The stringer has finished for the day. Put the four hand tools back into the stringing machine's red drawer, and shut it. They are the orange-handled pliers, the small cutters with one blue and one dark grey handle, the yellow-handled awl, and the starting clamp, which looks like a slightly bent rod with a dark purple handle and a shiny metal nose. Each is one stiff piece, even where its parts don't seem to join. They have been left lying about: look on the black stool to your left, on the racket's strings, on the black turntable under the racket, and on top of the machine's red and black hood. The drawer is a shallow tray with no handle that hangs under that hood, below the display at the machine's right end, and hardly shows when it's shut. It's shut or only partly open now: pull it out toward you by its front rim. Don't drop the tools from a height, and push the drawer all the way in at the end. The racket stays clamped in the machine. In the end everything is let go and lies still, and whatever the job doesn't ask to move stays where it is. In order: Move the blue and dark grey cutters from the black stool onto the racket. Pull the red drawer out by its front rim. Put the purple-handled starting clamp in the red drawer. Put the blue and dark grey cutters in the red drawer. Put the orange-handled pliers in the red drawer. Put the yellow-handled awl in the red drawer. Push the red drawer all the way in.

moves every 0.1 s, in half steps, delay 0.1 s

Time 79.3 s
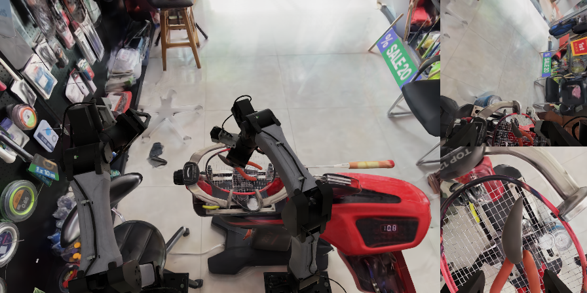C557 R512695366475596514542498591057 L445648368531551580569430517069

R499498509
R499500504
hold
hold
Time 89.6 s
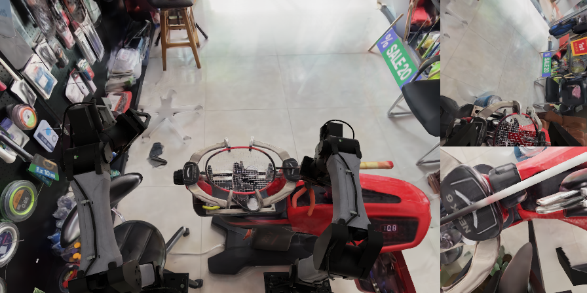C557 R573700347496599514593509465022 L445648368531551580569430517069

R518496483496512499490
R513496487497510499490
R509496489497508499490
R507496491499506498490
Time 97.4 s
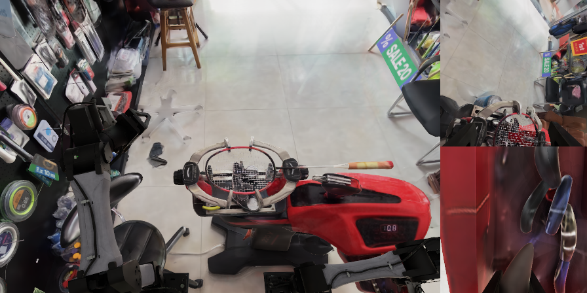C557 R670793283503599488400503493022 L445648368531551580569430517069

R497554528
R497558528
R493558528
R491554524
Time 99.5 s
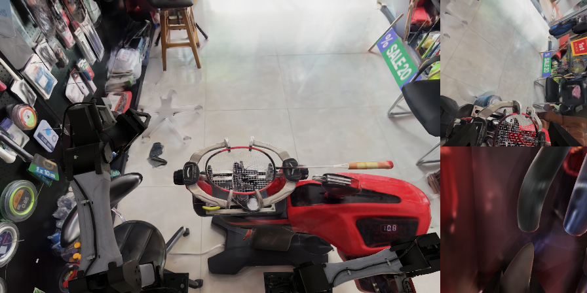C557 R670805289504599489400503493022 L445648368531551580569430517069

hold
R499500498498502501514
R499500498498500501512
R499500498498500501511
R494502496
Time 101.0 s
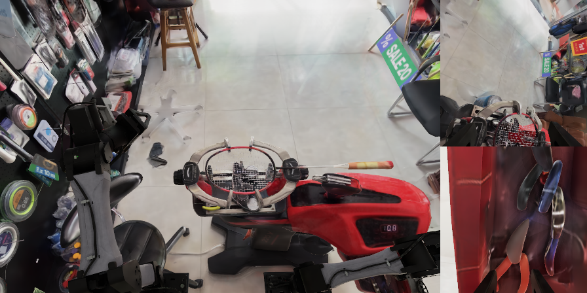C557 R668783286503600491401501486033 L445648368531551580569430517069

R385416472512442534500
R389414485515438531500
R395410496515438526500
R399410503517438524500
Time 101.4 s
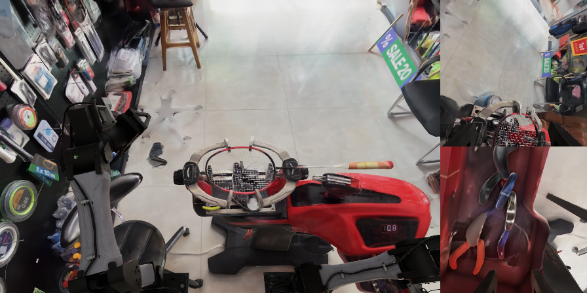C557 R653773281490599495408489462033 L445648368531551580569430517069

R398414510514438521500
R395418515514436521500
R393420522511436519500
R397420532508434518500
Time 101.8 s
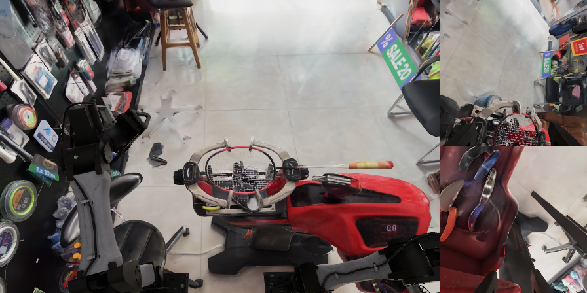C557 R642762282484599497422485439033 L445648368531551580569430517069

R397422538506434517500
R398424535503436516500
R399428531501438515500
R399432526496438512500
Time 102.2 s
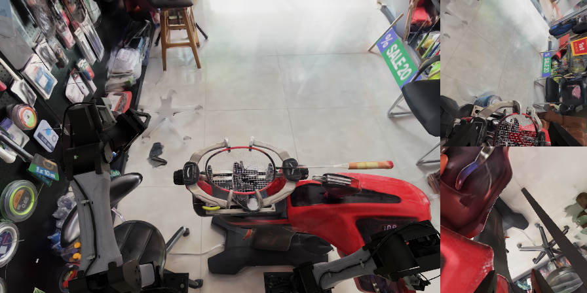C557 R630752289481598494445484418033 L445648368531551580569430517069

R400434524493438511500
R403438519490438508500
R405440512487440506500
R407442507487442505500
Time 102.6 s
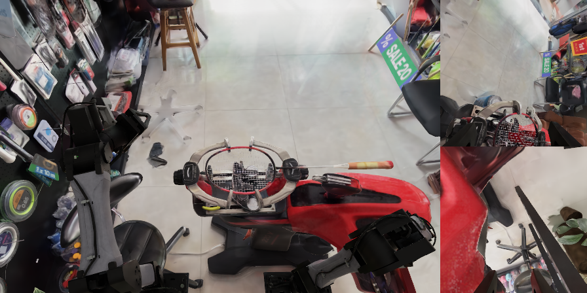C557 R619744296483598488473484405033 L445648368531551580569430517069

R410446504486442503500
R413448500485442501500
R416450497485442499500
R420452494484442497500
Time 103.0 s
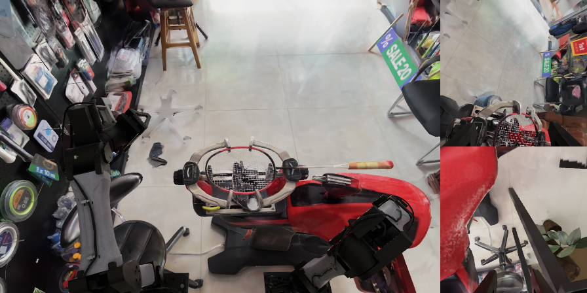C557 R608736303490598482501482402033 L445648368531551580569430517069

R423454491486444496500
R426456488485444494500
R427458485487444494500
R429458484489444493500
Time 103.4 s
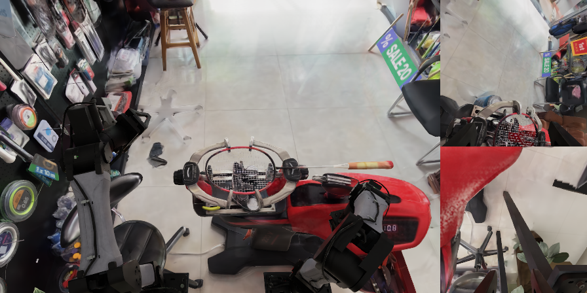C557 R598730308500598479528480406033 L445648368531551580569430517069

R433460483490444495500
R437460482492444494500
R436462480492444494500
R438462481494444494500
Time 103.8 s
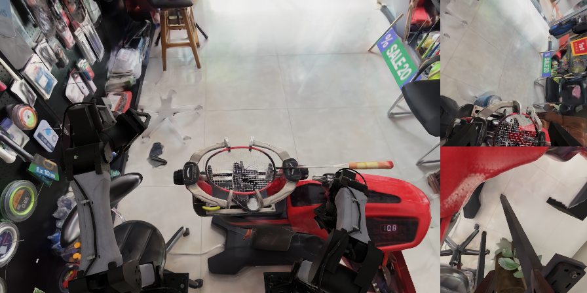C557 R587724312510598482553479418033 L445648368531551580569430517069

R440464480495446493500
R442464480498446494500
R445462481500446494500
R446460485502446495500
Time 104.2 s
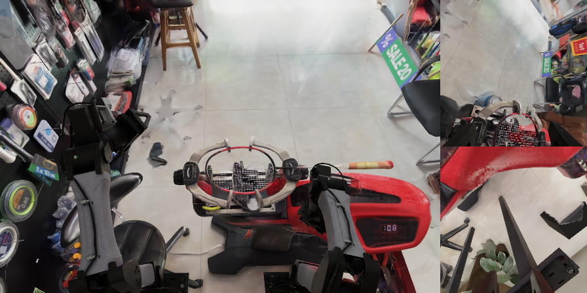C557 R576720313516598488574479436033 L445648368531551580569430517069

R449458486504446494505
R451456492507446495505
R471464491505462496500
R476466491505466496500
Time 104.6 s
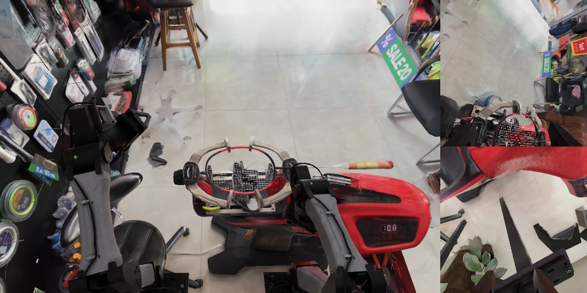C557 R566715314519598496589481459038 L445648368531551580569430517069

R478470491505466496500
R472468493508464497500
R485470493508474497500
R490472491508478497500
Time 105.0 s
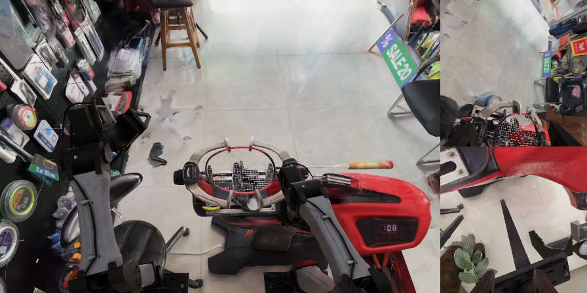C557 R561713314519598501595482473038 L445648368531551580569430517069

R491476493506480498500
R489476493506478498500
R490476495506480498500
R491476493508480497500
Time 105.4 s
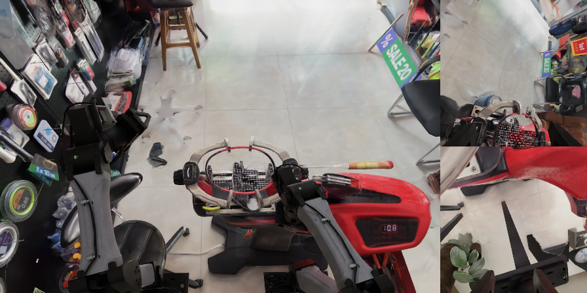C557 R558712314518598504597483480038 L445648368531551580569430517069

R491476493508480497500
R493476492508482497500
R500478494506486498500
R504480494506490498500
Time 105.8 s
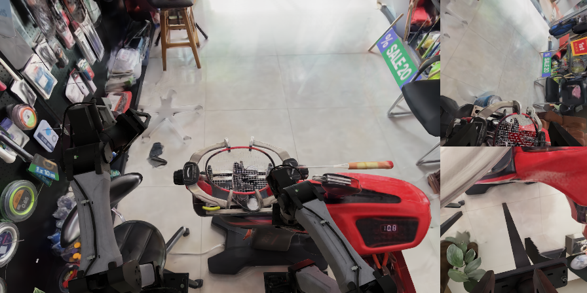C557 R555711314517598506598483487038 L445648368531551580569430517069

R509482495505492496500
R508482493505494496500
R508482493506494498500
R509482495506494498500
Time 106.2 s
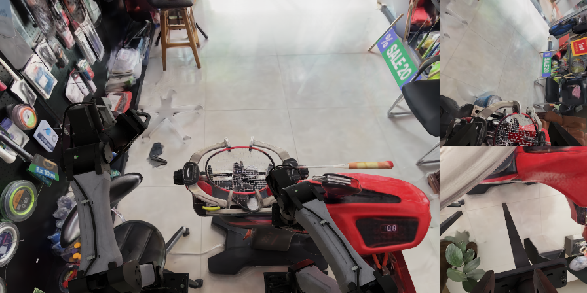C557 R555710314517598507598483489038 L445648368531551580569430517069

R507486495505494496500
R508492497
R504498499
hold
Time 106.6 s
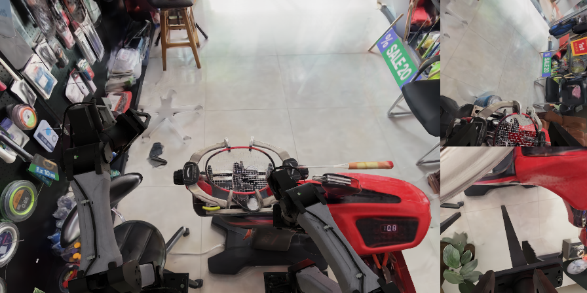C557 R556708314518598509598483491038 L445648368531551580569430517069

hold
hold
R478492503503484503500
R457484504508468504500
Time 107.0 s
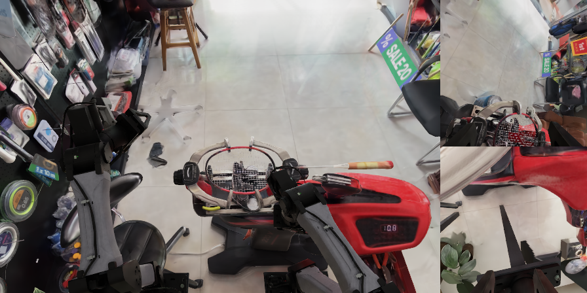C557 R556708314519598509598482492038 L445648368531551580569430517069

R441480506510456505500
R436478505512452504500
R435480508514452504500
R434480512517452505500
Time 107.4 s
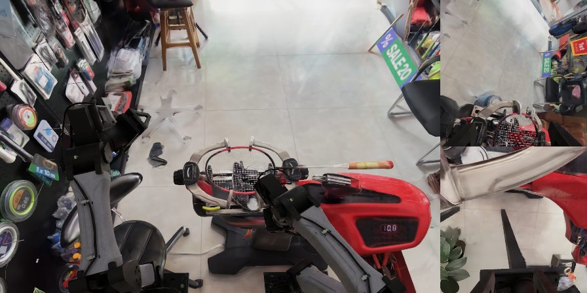C557 R547705314514597517597483515038 L445648368531551580569430517069

R429480516517452505500
R424480520519452506500
R415480523521452505500
R411482524521452505500
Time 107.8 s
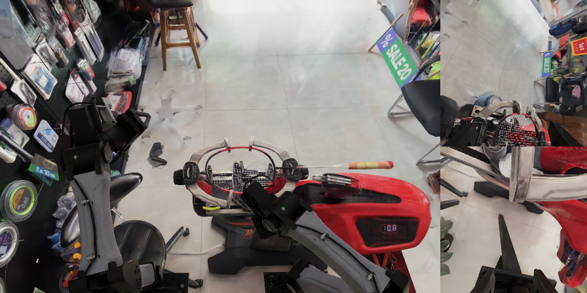C557 R537702312509596525589481541038 L445648368531551580569430517069

R405486526520452504500
R402486528522452501500
R395488526520452497500
R392490525521452495500
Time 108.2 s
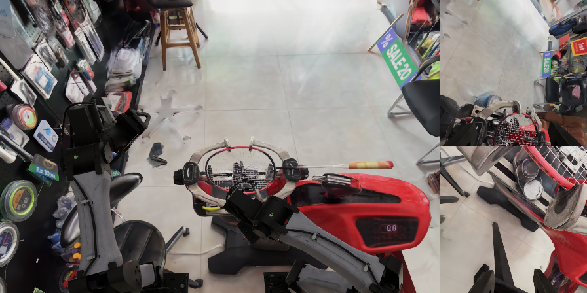C557 R525700313502594533574476562038 L445648368531551580569430517069

R392496525520454491505
R394500524519454487505
R396508523517458481500
R400514522517460477500
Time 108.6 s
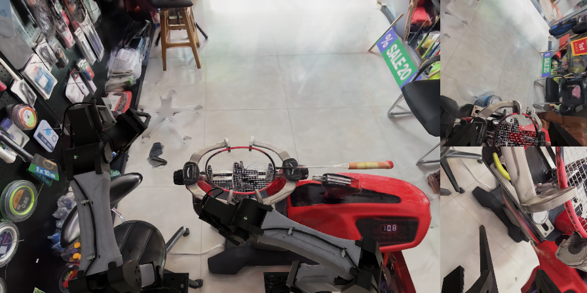C557 R511699314501592539553466578043 L445648368531551580569430517069

R406524522515462471500
R414530521515464469500
R423536522511468464500
R429542522510470463500
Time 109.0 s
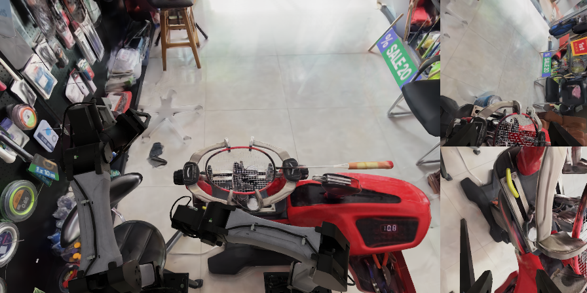C557 R497702315508589545529455584043 L445648368531551580569430517069

R438550522509472459500
R452558519507472453500
R462562518505472447500
R469566519504474446500
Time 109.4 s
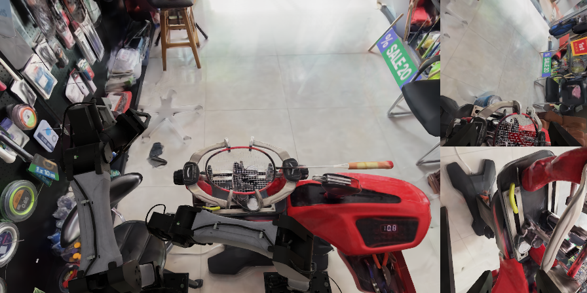C557 R486709318517585550507448585043 L445648368531551580569430517069

R477572520502476444500
R484576520501476442500
R493580523501476441500
R496584525500476439500
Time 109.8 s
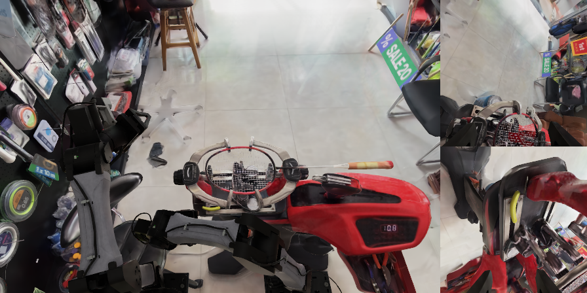C557 R479720321531578554483449584043 L445648368531551580569430517069

R506584530499478441500
R512578530497482448500
R521566529497484454500
R520546523498490463500
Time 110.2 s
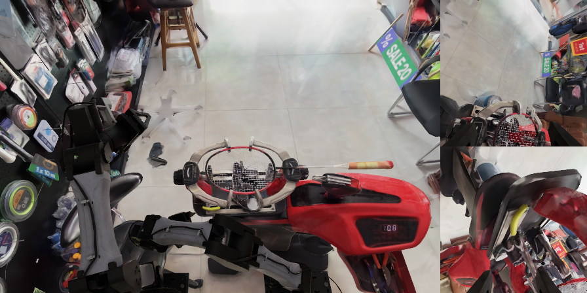C557 R476732324542570558463455581043 L445648368531551580569430517069

R522538526498494471500
R527534529498496475500
R531536529497498478500
R528536526498498482500
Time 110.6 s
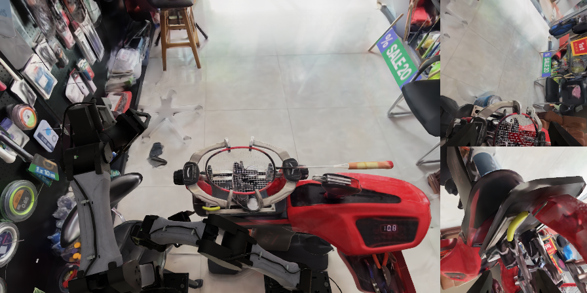C557 R476735327545567559455459580043 L445648368531551580569430517069

R526542521499500484500
R523544517499500484500
R523548517499500485500
R522548520499500485500
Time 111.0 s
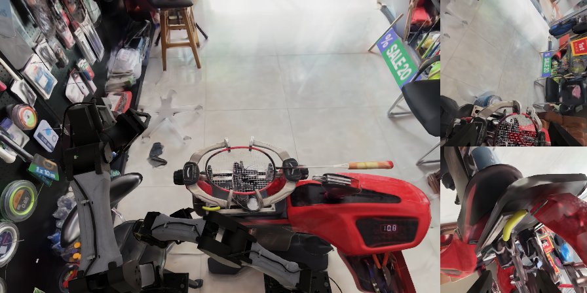C557 R478736329547565559453462579043 L445648368531551580569430517069

R521544518498500488500
R519540512499502490500
R518538509499502490500
R519536506499502490500
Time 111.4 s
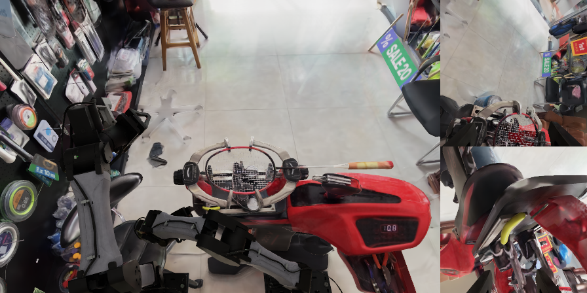C557 R478737331548564560452462579043 L445648368531551580569430517069

R519536506499502490500
R517536507499502492500
R517532505499502492500
R513520502
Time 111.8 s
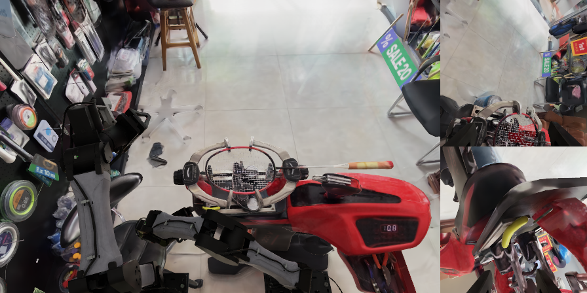C557 R479740332550564559452464580043 L445648368531551580569430517069

R508508499
hold
hold
hold
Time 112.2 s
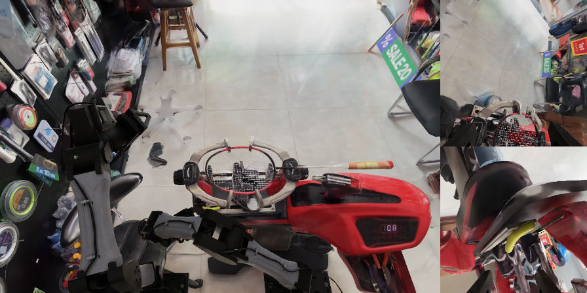C557 R481742332551563559451465580043 L445648368531551580569430517069

hold
R501500504
R503502509498504501500
R506504513496506501500
R508506516497506503500
R505510515495506504500
R502512512494506502500
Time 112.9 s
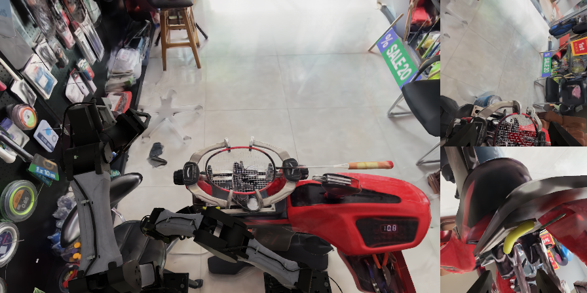C557 R482742334552563558453465581043 L445648368531551580569430517069

R503512508492506503500
R503514508492508503500
R500514506491508503500
R500516506491508505500
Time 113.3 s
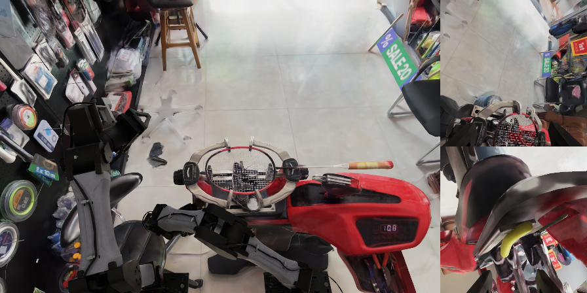C557 R484743337554563556455465582043 L445648368531551580569430517069

R498514507489508506500
R496512506490508508500
R496514506490508508500
R494514506491508510500
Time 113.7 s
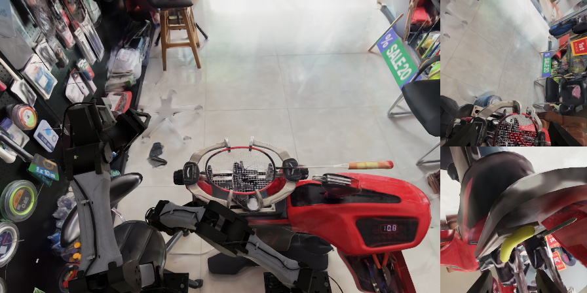C557 R486745338556564553458467584043 L445648368531551580569430517069

R491514505493508509500
R491514505493508509500
R493514505490510508500
R492512503490508508500
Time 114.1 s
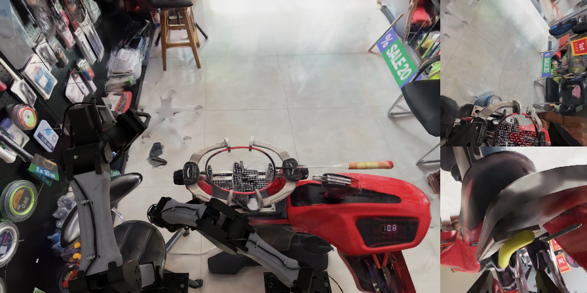C557 R487746340557565550460468586043 L445648368531551580569430517069

R493512505491510510500
R497512503490510508500
R494512502492508507500
R494514502492508507500
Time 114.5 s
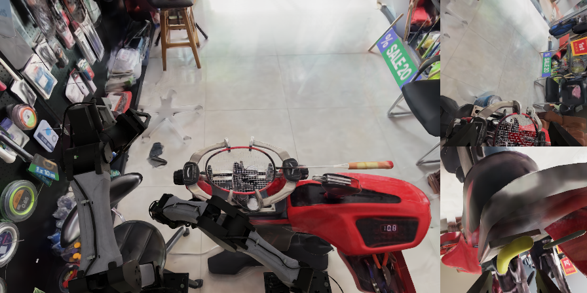C557 R488747342558566547464469588043 L445648368531551580569430517069

R495514504490510508500
R492512501493508509500
R494512502493510509500
R496514501491510510500
